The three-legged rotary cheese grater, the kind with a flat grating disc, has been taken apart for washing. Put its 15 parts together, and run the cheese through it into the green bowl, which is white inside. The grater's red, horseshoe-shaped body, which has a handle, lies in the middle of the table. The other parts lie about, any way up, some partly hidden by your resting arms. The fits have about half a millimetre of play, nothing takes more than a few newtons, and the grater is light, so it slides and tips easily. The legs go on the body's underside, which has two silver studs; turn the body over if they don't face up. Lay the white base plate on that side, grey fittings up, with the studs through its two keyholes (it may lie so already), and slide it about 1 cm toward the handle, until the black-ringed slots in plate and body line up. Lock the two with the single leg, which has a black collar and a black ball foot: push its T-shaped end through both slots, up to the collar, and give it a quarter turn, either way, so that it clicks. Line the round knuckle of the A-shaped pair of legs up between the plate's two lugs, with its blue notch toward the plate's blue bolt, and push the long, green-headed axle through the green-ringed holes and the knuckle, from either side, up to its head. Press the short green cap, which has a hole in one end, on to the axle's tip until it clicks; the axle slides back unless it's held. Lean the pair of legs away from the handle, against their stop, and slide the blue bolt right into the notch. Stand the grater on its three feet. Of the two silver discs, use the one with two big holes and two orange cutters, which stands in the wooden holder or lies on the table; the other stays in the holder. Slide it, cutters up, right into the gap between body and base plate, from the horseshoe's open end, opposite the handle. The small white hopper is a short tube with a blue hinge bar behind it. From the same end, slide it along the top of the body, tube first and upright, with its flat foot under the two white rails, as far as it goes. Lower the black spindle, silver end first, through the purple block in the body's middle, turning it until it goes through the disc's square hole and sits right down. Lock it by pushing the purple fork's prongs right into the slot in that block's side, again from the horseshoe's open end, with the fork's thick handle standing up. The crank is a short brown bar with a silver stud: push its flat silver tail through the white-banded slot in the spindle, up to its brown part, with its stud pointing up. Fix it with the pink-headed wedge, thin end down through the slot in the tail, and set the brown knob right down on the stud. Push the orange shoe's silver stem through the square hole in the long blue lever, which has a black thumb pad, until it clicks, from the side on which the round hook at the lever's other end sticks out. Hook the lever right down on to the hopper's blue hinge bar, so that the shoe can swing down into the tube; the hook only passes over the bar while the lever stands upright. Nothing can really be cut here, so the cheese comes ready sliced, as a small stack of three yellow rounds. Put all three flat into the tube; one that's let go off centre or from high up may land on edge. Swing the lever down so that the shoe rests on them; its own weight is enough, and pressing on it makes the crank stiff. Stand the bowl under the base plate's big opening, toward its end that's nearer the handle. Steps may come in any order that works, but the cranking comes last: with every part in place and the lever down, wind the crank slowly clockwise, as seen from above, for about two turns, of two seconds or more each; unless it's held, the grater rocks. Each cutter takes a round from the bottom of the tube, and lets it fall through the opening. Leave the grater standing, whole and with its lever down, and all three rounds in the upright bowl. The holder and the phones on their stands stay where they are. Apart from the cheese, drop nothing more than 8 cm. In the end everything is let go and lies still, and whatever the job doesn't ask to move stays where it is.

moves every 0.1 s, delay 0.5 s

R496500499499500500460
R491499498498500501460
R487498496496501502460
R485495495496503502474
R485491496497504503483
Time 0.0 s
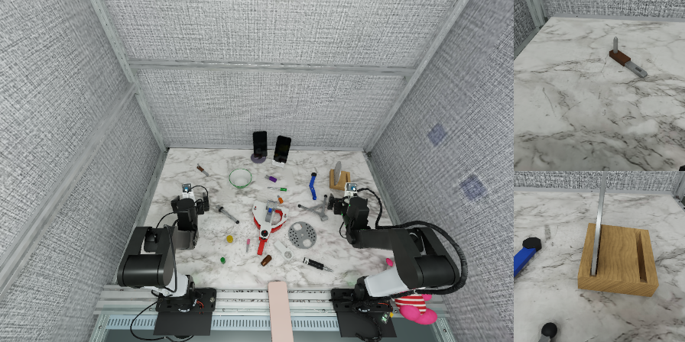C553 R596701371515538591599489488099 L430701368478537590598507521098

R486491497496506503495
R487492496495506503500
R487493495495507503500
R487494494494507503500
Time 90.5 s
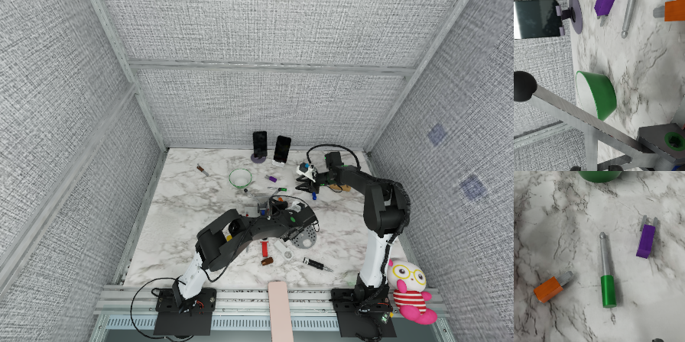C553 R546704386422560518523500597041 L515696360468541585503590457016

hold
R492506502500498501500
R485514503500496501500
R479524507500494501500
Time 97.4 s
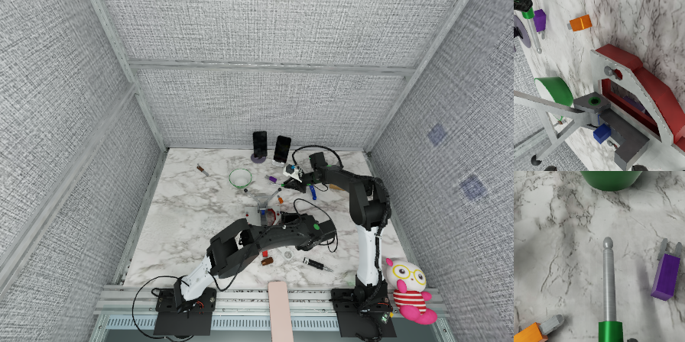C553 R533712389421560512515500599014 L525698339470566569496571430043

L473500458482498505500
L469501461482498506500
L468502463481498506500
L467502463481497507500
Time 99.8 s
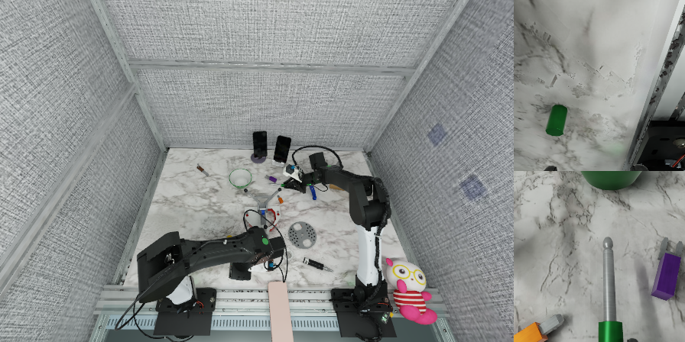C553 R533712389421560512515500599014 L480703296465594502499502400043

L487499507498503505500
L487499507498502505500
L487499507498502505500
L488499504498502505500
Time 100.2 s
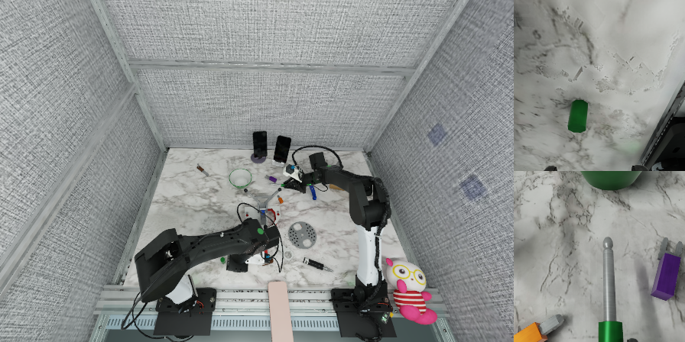C553 R533712390421560512515500599014 L477703301465594502499502400043

L490499501498502505500
L491499498497502505500
L491499498497502505500
L491499498497501505500
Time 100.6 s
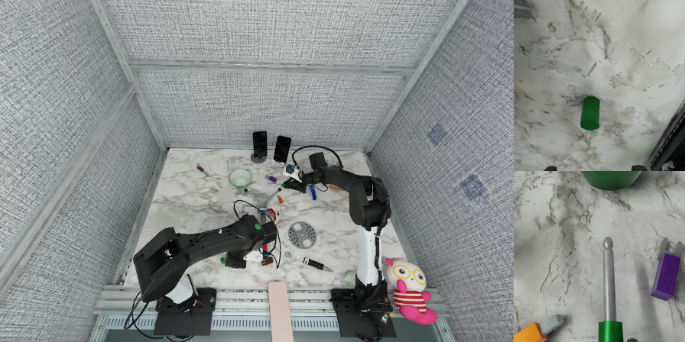C553 R533712390421560512515500599014 L476703304465594503499502400043

L491499497498501505500
L491499497498501505500
L492499497498501505500
L494499497498501504500
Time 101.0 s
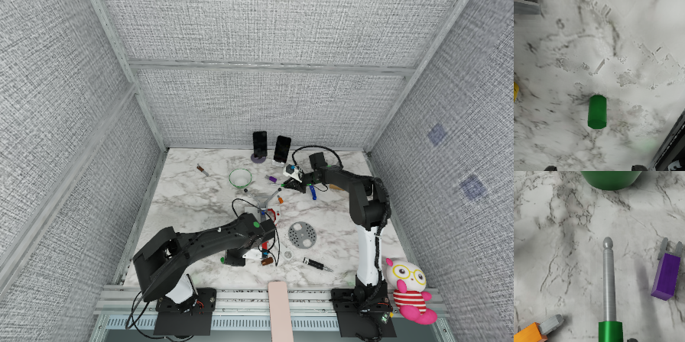C553 R533712390421560512515500599014 L476703305465594503498502400043

L496500498498500503500
L498501499
hold
hold
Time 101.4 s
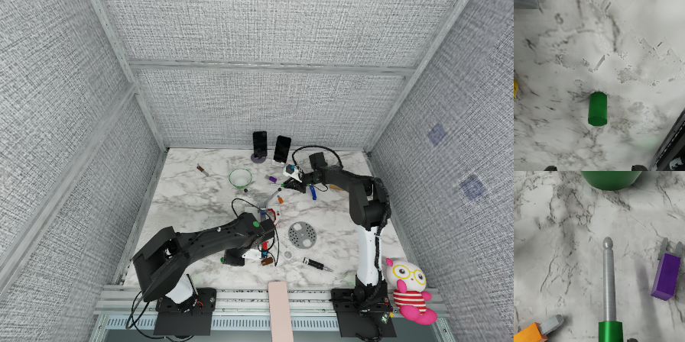C553 R533712389421560512515500599014 L474703305463593503497502400043

hold
hold
hold
L497513501
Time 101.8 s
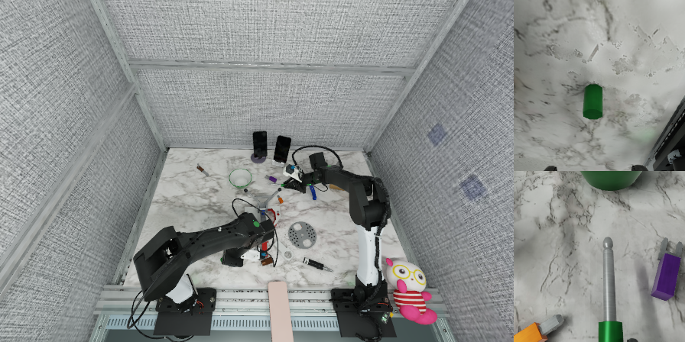C553 R533712389421560512515500599014 L473703304461592501496500400043

L494523503500498500500
L494526503
L498525505
L502522506503500497500
L502521506503500497500
L502517505503500497500
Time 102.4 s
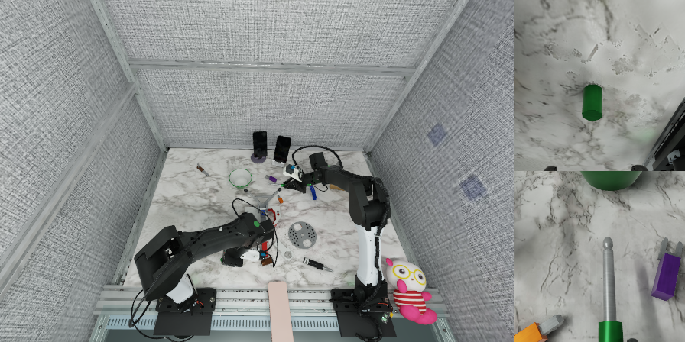C553 R533712389421560512515500599014 L471706304459591500498499400043

L503514505502500497500
L503512504502500497500
L502512504502500498500
L501512503
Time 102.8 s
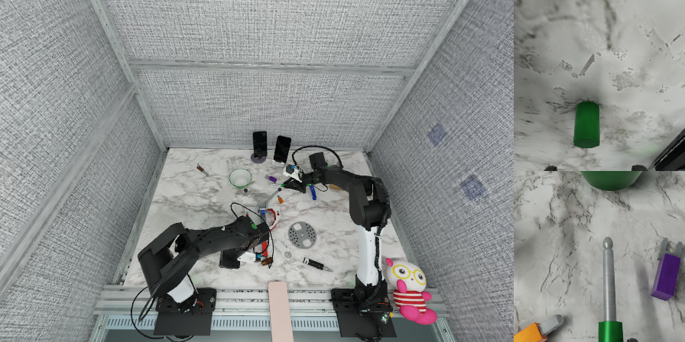C553 R533712389421560512515500599014 L469712304458591498499498400043

L500512503
L501511503
L501509503
L503506503
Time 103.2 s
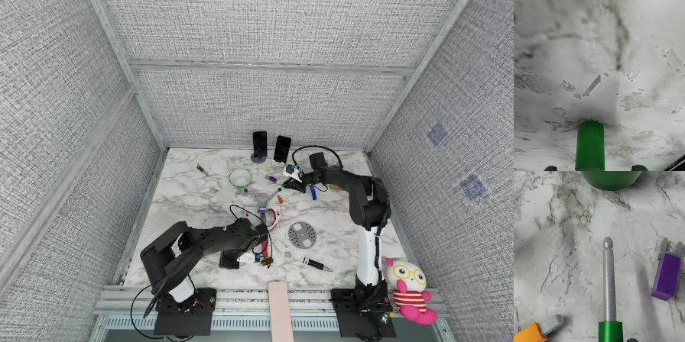C553 R533712389421560512515500599014 L469716305459591499500498400043

L502504503
L502503502
L502503502
L501502502
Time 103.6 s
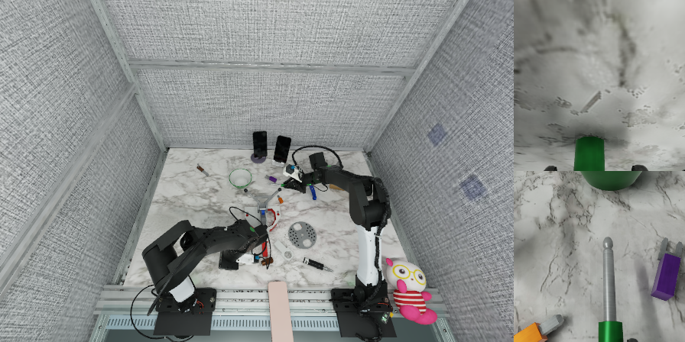C553 R533712389421560512515500599014 L468718305459591499500498400043

L501502501
hold
hold
hold
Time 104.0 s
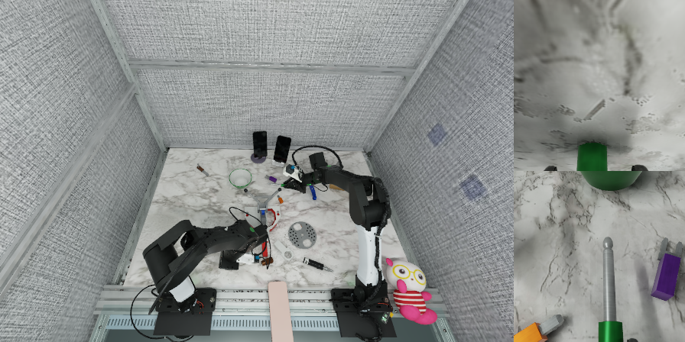C553 R533712389421560512515500599014 L468719305460591499500499400043

hold
hold
L500500500500500500460
L500500500500500500460
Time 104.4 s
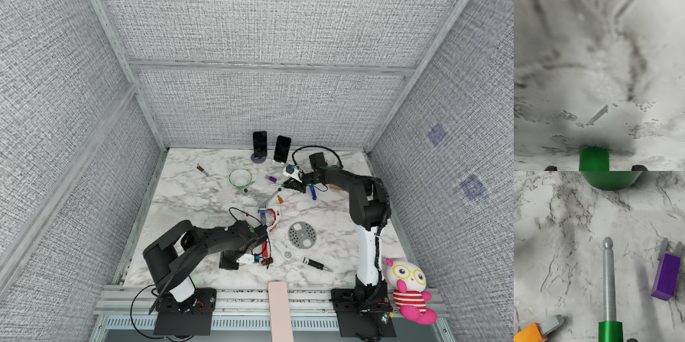C553 R533712389421560512515500599014 L469719305460592500499500400043

L500500500500500500479
L500500500500500500485
L500500500500500500485
L500500500500500500485
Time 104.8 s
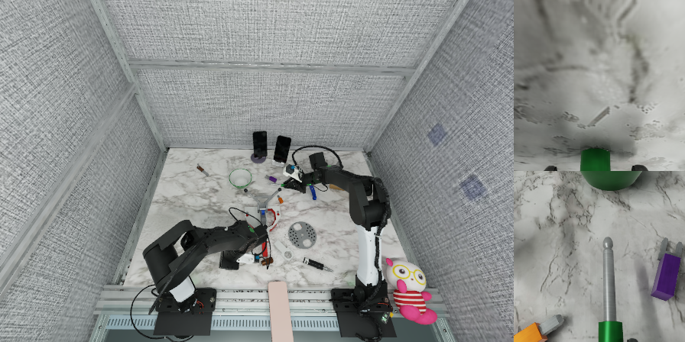C553 R533712389421560512515500599014 L469719305460592500499500400021

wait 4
R506496486500498501490 L500494500
R512492473500497501490 L500488500
R512491471499497501490 L500487500
R516480469502496501490 L501480500500500498490
R516472468504495502490 L502474501501500496490
R518473460503494502490 L502470502500500495490
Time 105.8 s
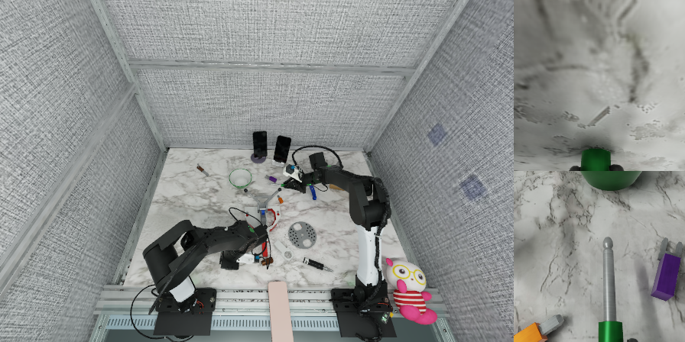C553 R533712389421560512515500599014 L469719305460592500499500400016

R515477459501493502490 L500472502500499488490
R513483460500492501490 L498475503499499482490
R509489465500492501490 L499479504498499476490
R506492469499492501490 L501485505497501474490
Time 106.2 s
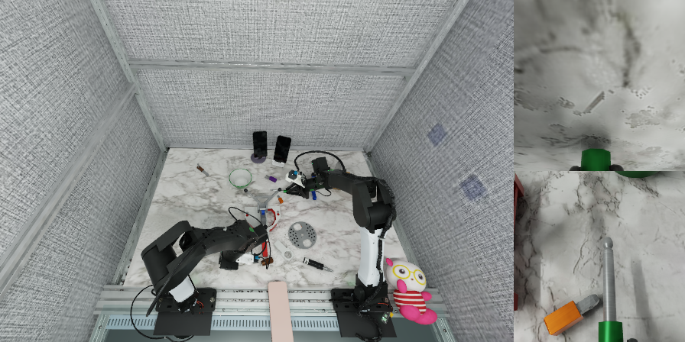C553 R537712380420559508511502599014 L468717305460592500499500400016

R501496477499492502490 L507491509497503473490
R497498483499492502490 L513493513498504471490
R493502488499492502490 L518493517499505470490
R488507491498492502490 L522493520501505470490
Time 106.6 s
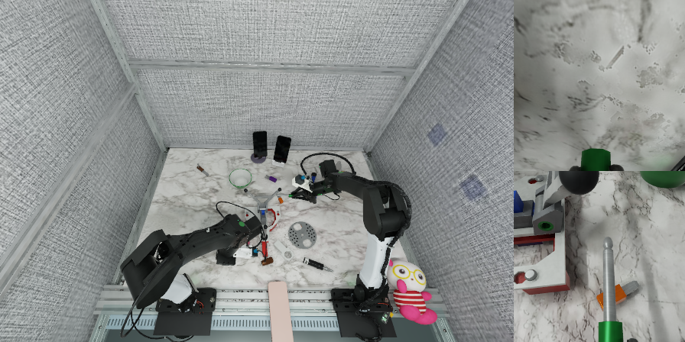C553 R541707370419558503504500600014 L467708308475597503503504400016

R489509492497495501490 L524493521502506471490
R490509489496496501490 L525492522502505471490
R494506489497498500490 L525491524503505471490
R496505490 L525491525503505472490
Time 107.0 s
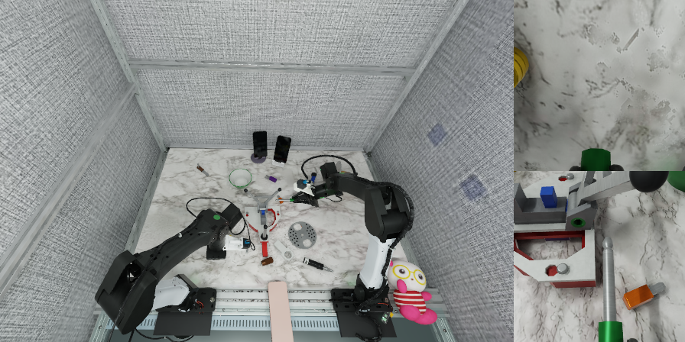C553 R541707366418557498497499600014 L465706311497600501507501400016

R497506490 L526491526504505472490
R497507488496499500490 L527490528505504472490
R497507488496500500490 L527488530505503472490
R497507488496500500490 L527487532506503472490
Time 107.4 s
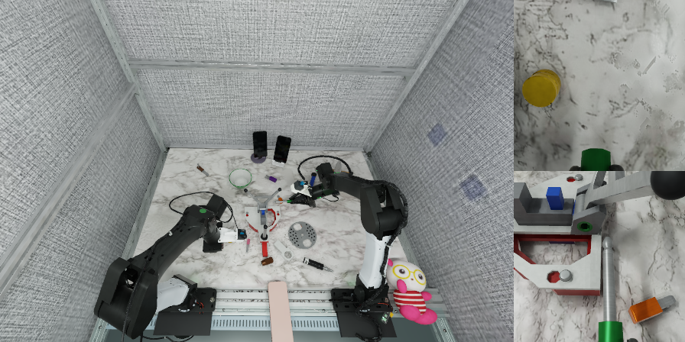C553 R537709366417556494492499600014 L467706317520598501508499400016

R497507488496500500490 L527486534506503472490
R497505489496500500490 L528483537508503471490
R497504490496501500490 L528481539509502472490
R497505489496501500490 L527480539509502472490
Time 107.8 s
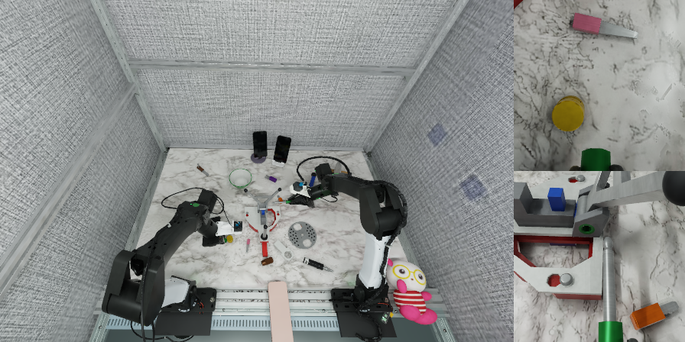C553 R536709366417556494491497600014 L470707322539592500508497400016

R497505489496501499490 L526480538509502473490
R497503489496501499490 L525480538509501474490
R498502490496501499490 L524481536508501475490
R498503490497501499490 L523480535508501476490
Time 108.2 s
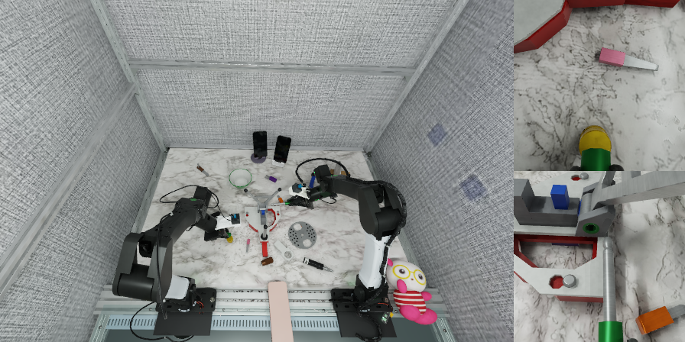C553 R536711364417556494491497600014 L473708329556583500508494400016

R499502491497501499490 L522481534508501478490
R500501492 L521480533508501479490
R501499493 L520481531507501480490
R501499493 L519481530507500481490
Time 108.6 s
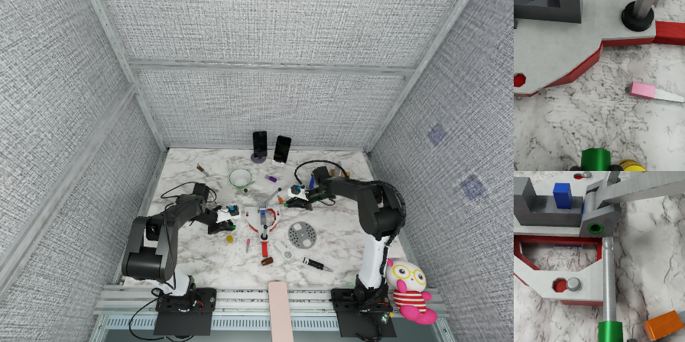C553 R534712363417556493491498600014 L478708337570572502508495400016

R501499493 L518481527506500482490
R501499493 L518481526506500483490
R501498493 L517481525505501484490
R501497495 L517482524505501484490
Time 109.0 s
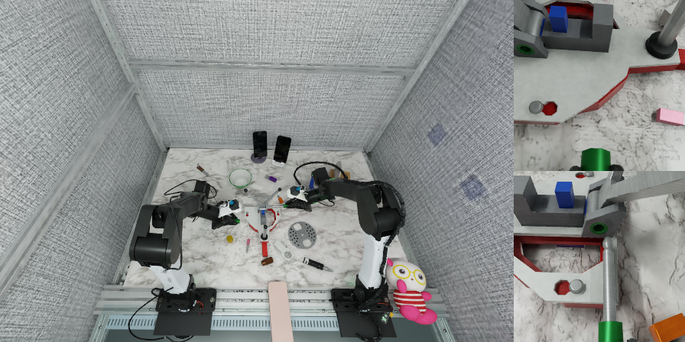C553 R534713363417556493491499600014 L481709344578562503507496400016

R500496497 L515482521505501485490
R501498499 L515483519505501486490
L514483518505501487490
R501502499 L514483518505501488490
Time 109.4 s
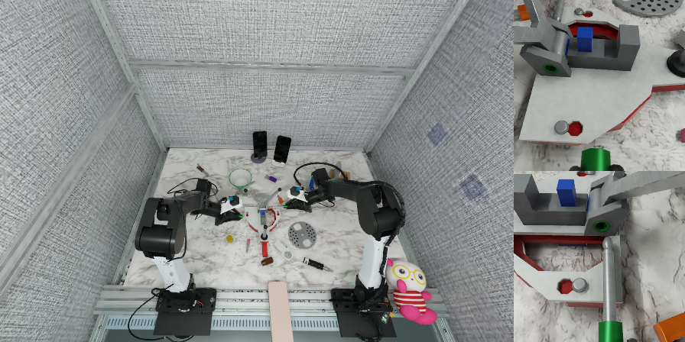C553 R534714361417556493492501600014 L484709349583555505508496400016

R501502500 L514483515505502489490
L514483514505502489490
L514484513505502489490
L513484512505502489490
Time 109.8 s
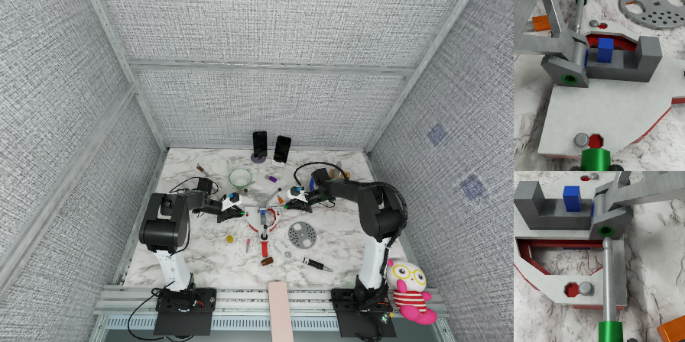C553 R534712361417556493492501600014 L485710353586550506510496401016

L513485511505502490490
L513485509504503491490
L513486508504503491490
L512486508504503491490
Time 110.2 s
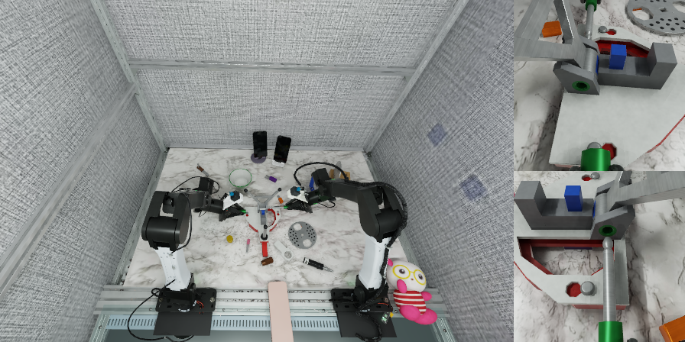C553 R534712361417556492492501600014 L487711355587548507510496401016

L511486508504502491490
L511485508504502491490
L511486507504503491490
L511487505504503492490
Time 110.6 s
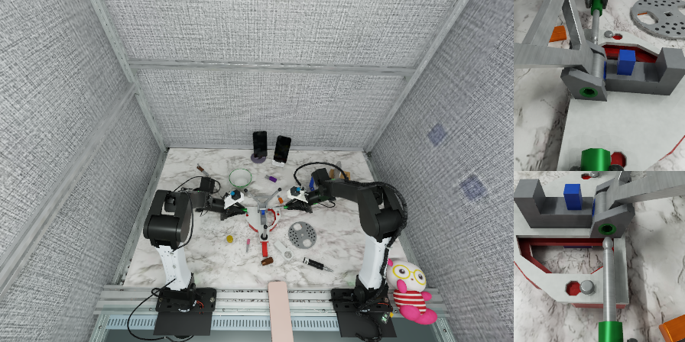C553 R534713361418556493492501600014 L488711356588547508510497401016

L511488504503503492490
L511487505504503492490
L511489504503503492490
L511490504503503492490
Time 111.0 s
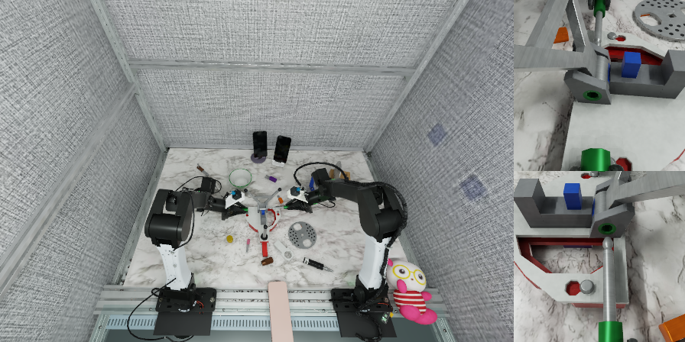C553 R534713361418556493492501600014 L489711357588546508511497401016

L511490503503503492490
L510489503503503492490
L510490502503503493490
L510491501503503493490
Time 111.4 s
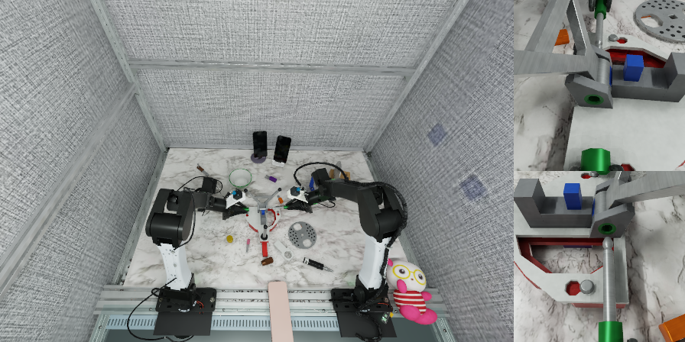C553 R534713361418556493492501600014 L490712357589546508511498401016

L510490501503503493490
L509490501502503493490
L507491501502502493490
L507491501502502493490
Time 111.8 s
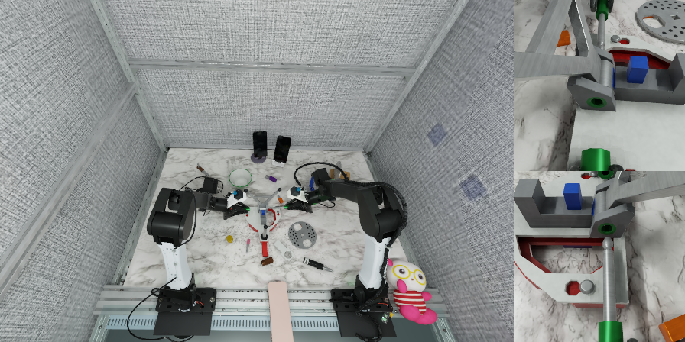C553 R534713361418556493492501600014 L491712358589545509511498401016

L507490500502503494490
L507490500502503494490
L506491500502503494490
L505492501502502495490
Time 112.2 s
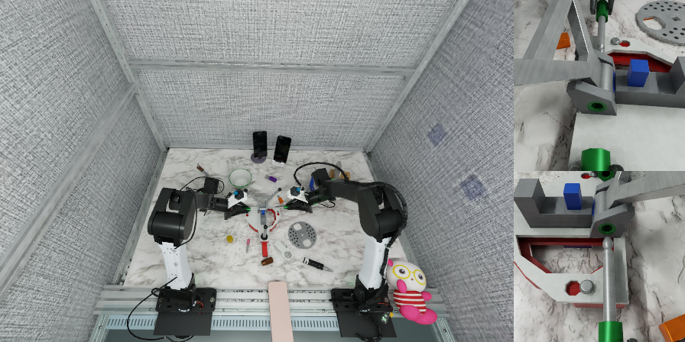C553 R534713361418556493492501600014 L492712358589545509510499401016

L503494502501501497490
L501496501
L500497501
L500498502
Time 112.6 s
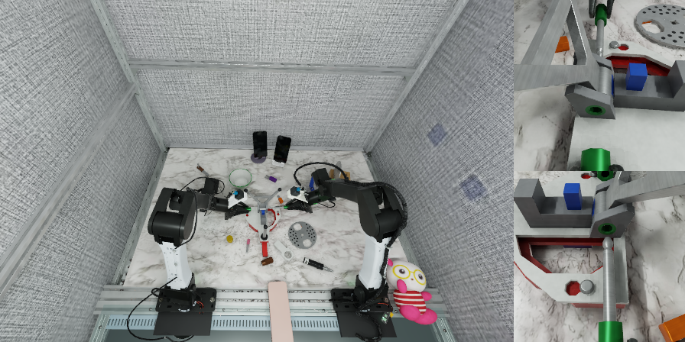C553 R534713361418556493492501600014 L493711358590542508509499400016

L500499502
L500499502
L500499502
hold
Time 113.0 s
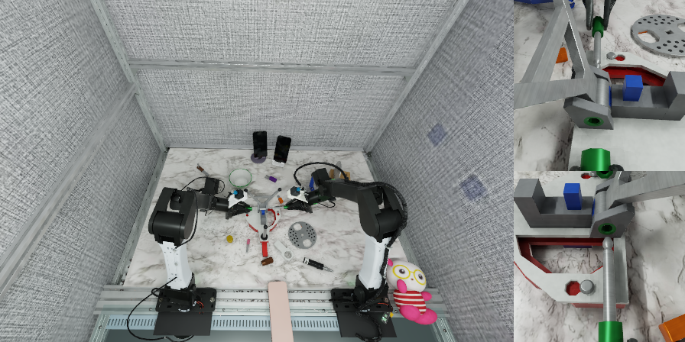C553 R534713361418556493492501600014 L493710358592539507508499400016

hold
hold
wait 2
L500501500
L501502500
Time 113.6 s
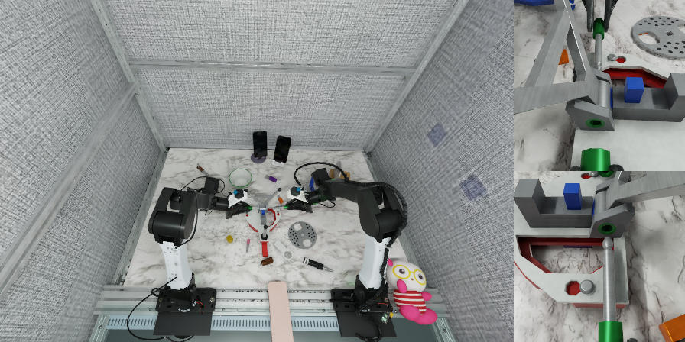C553 R534713361418556493492501600014 L493710358592539507508500400016

L502503500
L502504500
L502504501
L502505501
L502506501
L502508501
L502509500
L501509500
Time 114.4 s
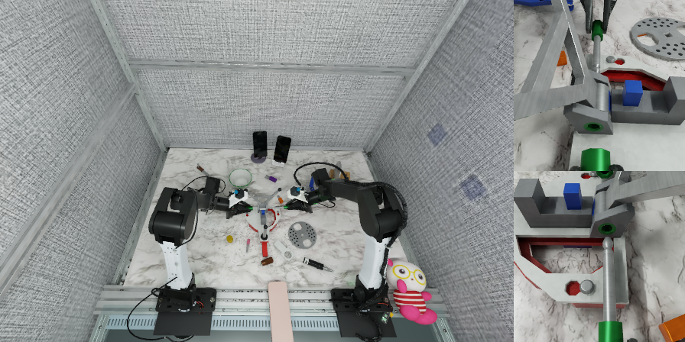C553 R534713361418556493492501600014 L494710358592539507508499400016

L501508500
L499508500
L499508499
L498508499
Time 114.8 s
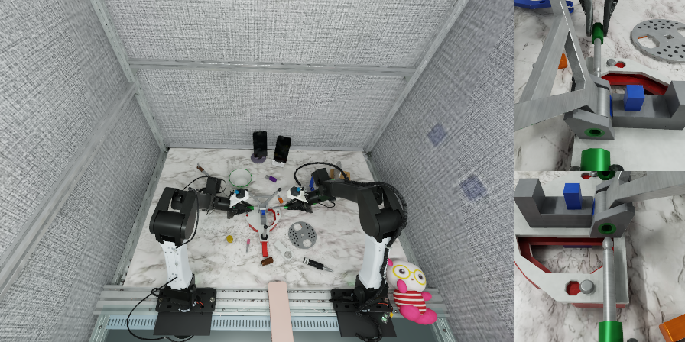C553 R534713361418556493492501600014 L495710358592538507508499400016

L498508499
L498508498
L498506498
L499503499
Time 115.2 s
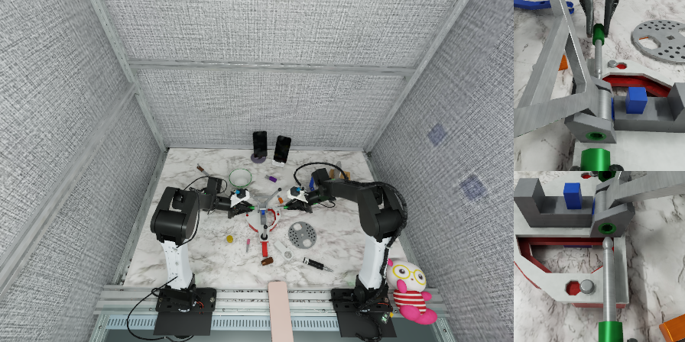C553 R534713361418556493492501600014 L496710358592538507507500400016

hold
hold
hold
hold
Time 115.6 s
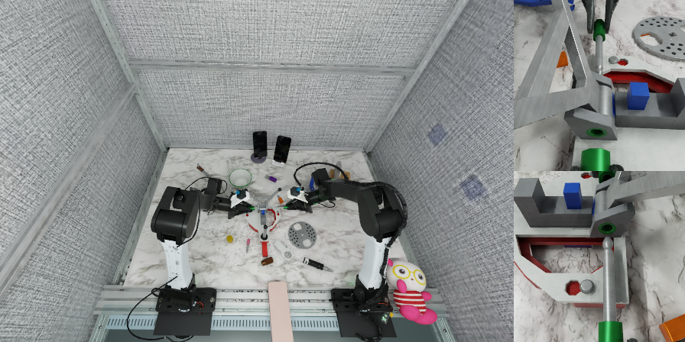C553 R534713361418556493492501600014 L496712358592539507508499400016

L503500500500501500490
L505499500501502500490
L508499501501503500490
L509498502501503500490
L509497504
L508497504
L505497504
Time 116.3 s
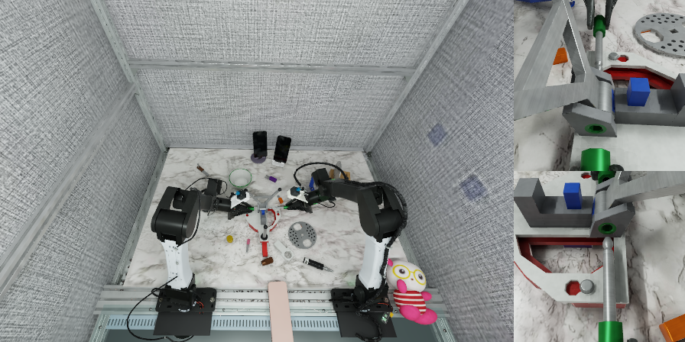C553 R534713361418556493492501600014 L496712358592540507508500400016

L503497504
L502497505
L502497505
L502497505
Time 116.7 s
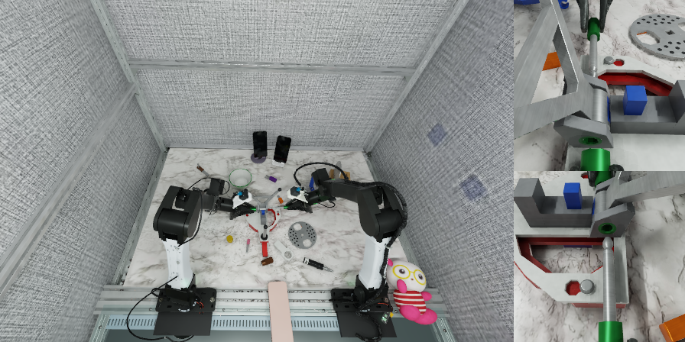C553 R534713361418556493492501600014 L498712358592539505505500400016

L502497504
L501498503
hold
hold
hold
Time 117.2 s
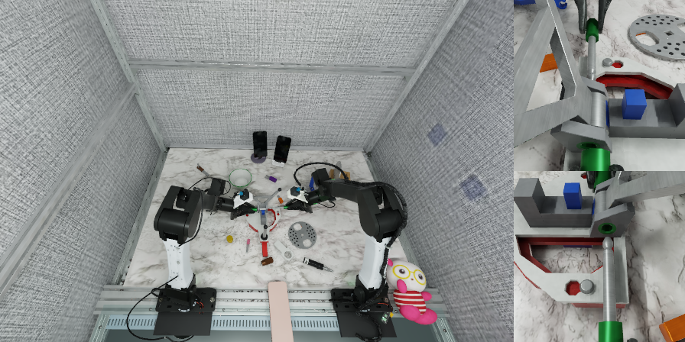C553 R534713361418556493492501600014 L499712358592540505505500400016

hold
R497500499500501500490
R495500497501503500490
R494501497
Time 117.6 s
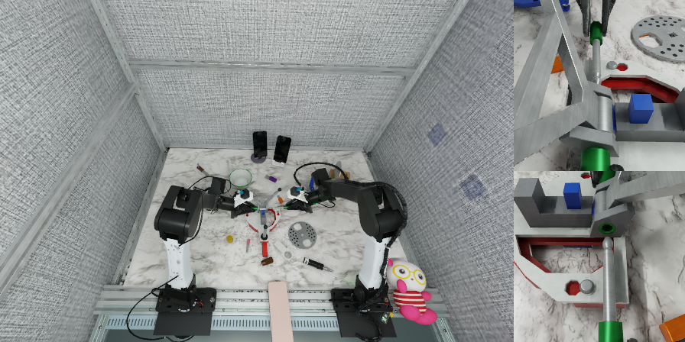C553 R534713361418556493492501600014 L499712359592540505505501400016

R494500495
R496495499
R498494500
R500495499
R500495498
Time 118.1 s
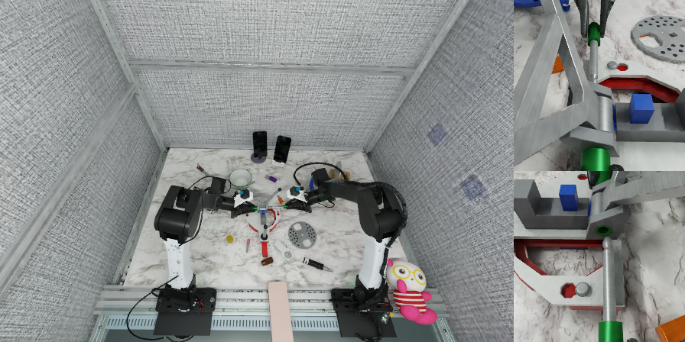C553 R533714360417556493493501600014 L499712359592540505505501400016

R501495497
R501495497
R500495498
R500495499
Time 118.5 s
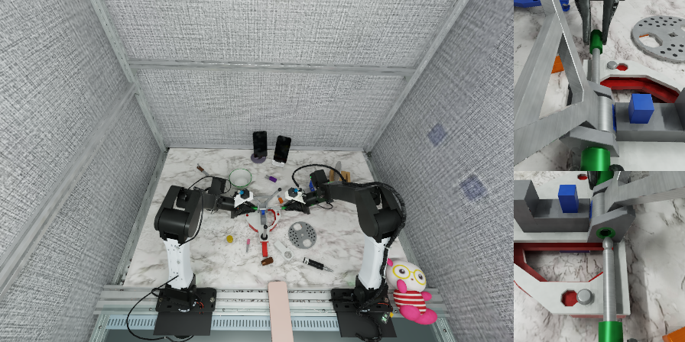C553 R532714361417556494494501600014 L499712359592540505505500400016

R500498500
hold
hold
hold
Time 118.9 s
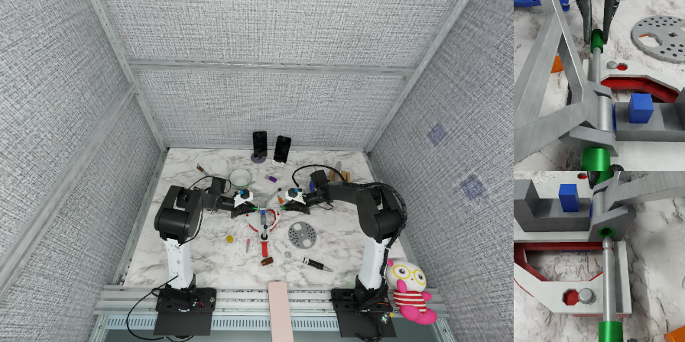C553 R532713360418556495494501600014 L499712359592540505505500400016

R499501500
R497500500
R496500499
R495500499
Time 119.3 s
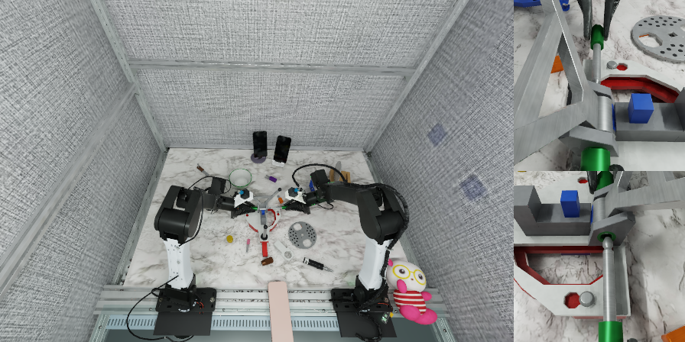C553 R532713360418556495495500600014 L499712359592540505505500400016

R495500500
R494500500
R495500500
R496501500
R498501500
hold
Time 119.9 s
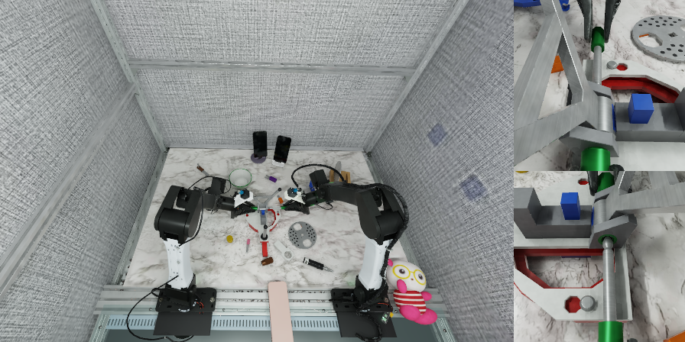C553 R531713360418556495495500600014 L499712359592540505505500400016

hold
hold
R495501500499499500490
R491501500499498501490
